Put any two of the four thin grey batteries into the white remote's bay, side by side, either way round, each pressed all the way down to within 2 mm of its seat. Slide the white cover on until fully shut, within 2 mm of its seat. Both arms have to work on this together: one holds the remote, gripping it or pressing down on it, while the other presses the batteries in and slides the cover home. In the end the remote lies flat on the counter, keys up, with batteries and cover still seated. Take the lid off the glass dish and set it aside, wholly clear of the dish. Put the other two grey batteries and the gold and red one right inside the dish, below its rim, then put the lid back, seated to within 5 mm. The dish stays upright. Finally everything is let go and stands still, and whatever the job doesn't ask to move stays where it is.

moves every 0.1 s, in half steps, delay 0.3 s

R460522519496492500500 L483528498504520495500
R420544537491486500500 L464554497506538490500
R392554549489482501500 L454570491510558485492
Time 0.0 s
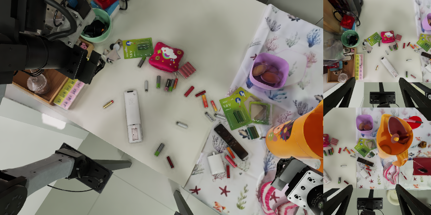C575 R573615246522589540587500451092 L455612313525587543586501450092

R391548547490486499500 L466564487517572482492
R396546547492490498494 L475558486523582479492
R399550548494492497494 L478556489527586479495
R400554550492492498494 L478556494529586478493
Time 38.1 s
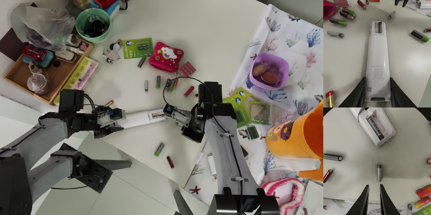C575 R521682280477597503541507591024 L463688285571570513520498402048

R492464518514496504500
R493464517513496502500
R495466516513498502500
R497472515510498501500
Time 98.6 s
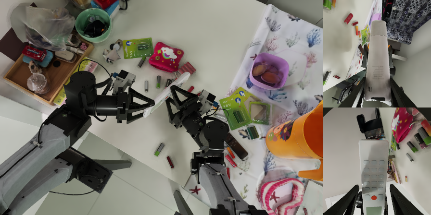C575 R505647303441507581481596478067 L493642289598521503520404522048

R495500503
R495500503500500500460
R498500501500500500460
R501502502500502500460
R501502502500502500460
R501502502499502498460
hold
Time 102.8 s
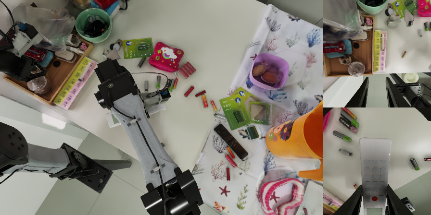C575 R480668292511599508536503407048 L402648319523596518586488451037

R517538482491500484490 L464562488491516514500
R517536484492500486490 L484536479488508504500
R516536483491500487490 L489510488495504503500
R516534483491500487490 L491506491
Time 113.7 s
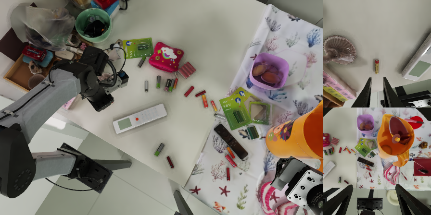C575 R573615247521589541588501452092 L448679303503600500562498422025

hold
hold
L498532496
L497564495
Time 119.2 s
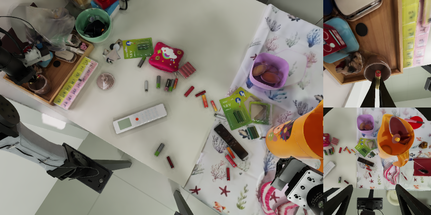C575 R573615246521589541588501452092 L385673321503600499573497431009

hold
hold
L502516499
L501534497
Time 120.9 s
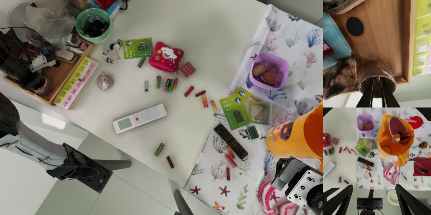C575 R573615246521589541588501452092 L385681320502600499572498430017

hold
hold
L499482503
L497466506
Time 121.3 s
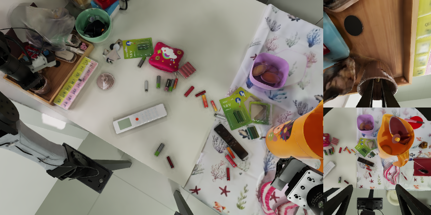C575 R573615246521589541588501452092 L385682320502600499572498431017

L499422510
L495382516506500503500
L535394522510490506500
L576418523514480509500
L614446518511472508504
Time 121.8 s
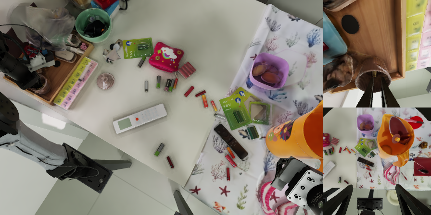C575 R573615246521589541588501452092 L386675318505600493572492431017

L636466508507466505500
L637482501505460504506
L634484500505456504500
L630484505507452505500
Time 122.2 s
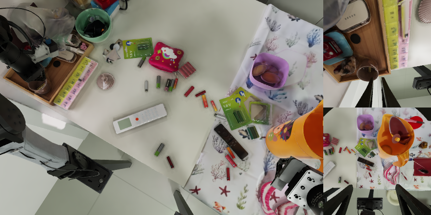C575 R573615246521589541588501452092 L401667321503600497576496435020

L628482506509452504500
L627482504509450504500
L629482503511450503500
L630484505511450503500
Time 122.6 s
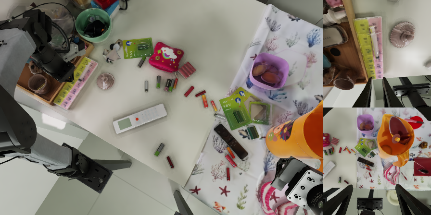C575 R573615246521589541588501452092 L424668321502600495585496448024

L629484503511450503500
L628486506510450501500
L628488515510450501500
L631488520510450501500
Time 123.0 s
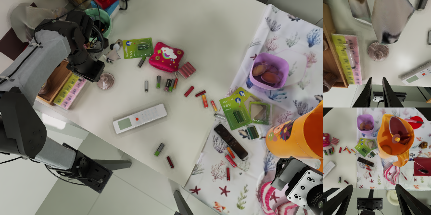C575 R573615246521589541588501452092 L443669320501600496592498461024

L631488520512452501500
L630494518512452501500
L627502516511452499500
L585536513509462500500
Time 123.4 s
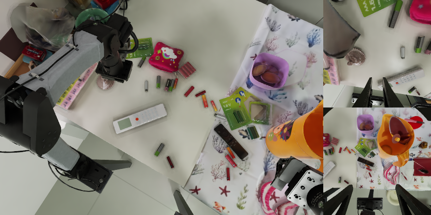C575 R573615246521589541588501452092 L468670321500600498598500480024

L545564512507474501500
L513548507505484504500
L497528495499490507500
L497504499503494505500
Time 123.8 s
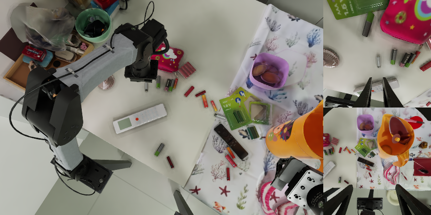C575 R573615246521589541588501452092 L485676323502600502600498496024

L499496503506496503500
L499496503506498503500
L500494500
L499492503
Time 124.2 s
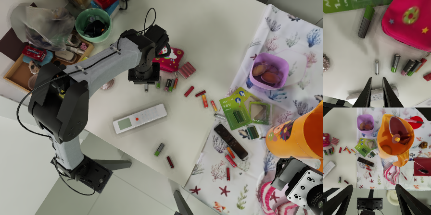C575 R573615246521589541588501452092 L484680322501600500600499499024

L503492501
L503492501
L503492501
L503492501
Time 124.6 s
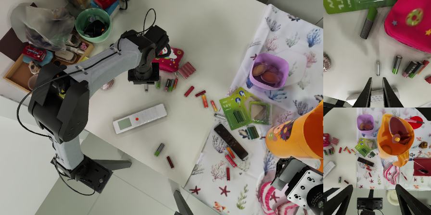C575 R573615246521589541588501452092 L484680322498600502600502501024

L503494501
L503494501
L503494501
L500494500
L500494500
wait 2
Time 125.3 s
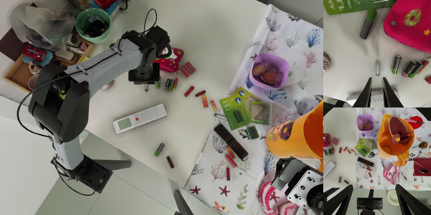C575 R573615246521589541588501452092 L484680322498600503600502500024

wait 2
L501530493497498499500
L501560486
L499558482
L498544483495498503500
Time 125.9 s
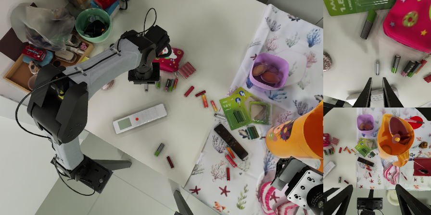C575 R573615246521589541588501452092 L484680323499600504600501500024

L501532493
L499532494495498503500
L499528494495498503500
L498526492493498504500
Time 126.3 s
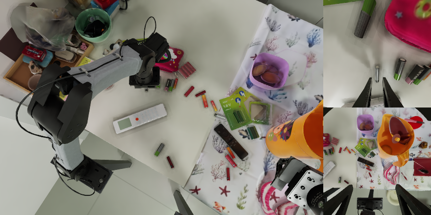C575 R573615246521589541588501452092 L484685321500600505600500501024

L498524492493500504500
L498524492493500504500
L496524493493500504500
L498524492493500504500
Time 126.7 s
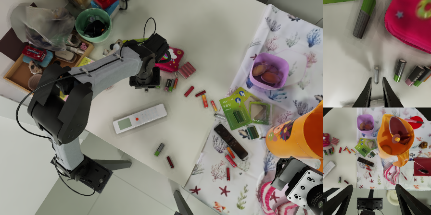C575 R573615246521589541588501452092 L485686322501600506600499502024

L498522492493500504500
L499516494
L499508498
L500502500
hold
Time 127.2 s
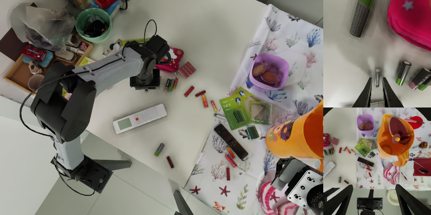C575 R573615246521589541588501452092 L484689321499600503600501502024

hold
hold
L500498500500500500476
L500498500500500500476
L501498502500500500492
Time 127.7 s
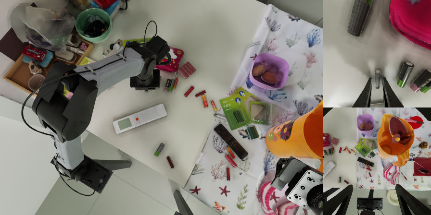C575 R573615246521589541588501452092 L484689321499600503600501502024

L501498502500500500492
L501498502502500499492
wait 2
L502484504
L504470507
L507434508
L508402511505500497492
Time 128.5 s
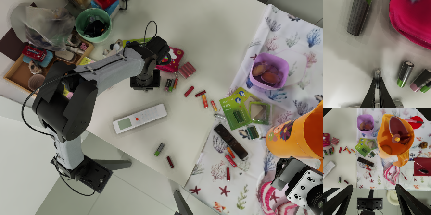C575 R573615246521589541588501452092 L484689320499600502600501502009

L493384513508504493492
L479372516513506491492
L436396516513518491492
L395428520511526492492
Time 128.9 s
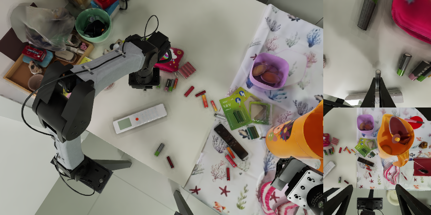C575 R573615246521589541588501452092 L483680319494600497600506501009

L363458512507534496492
L356476498502542499492
L358480495500546500492
L360478494502550499492
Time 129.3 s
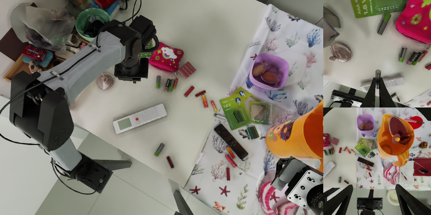C575 R573615246521589541588501452092 L469668321498600500600502496009

L360478494504550498492
L362478493504552498492
L364480492504552498492
L364482492502554499492
